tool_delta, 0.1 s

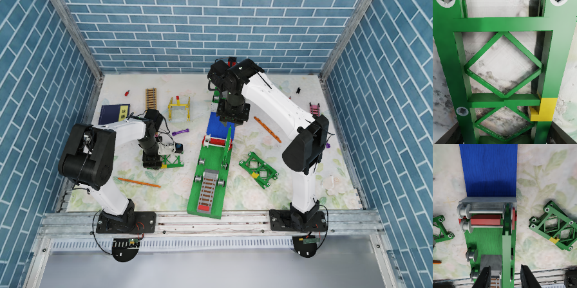R 66 680 467, -3 100 5, 98 4 -18, 30. L -223 874 423, 3 100 1, 9 1 -100, 78. Camera 890, 2 87 49, 100 -2 0

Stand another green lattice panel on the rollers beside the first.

R503499491507498495501 L499503489498499500459
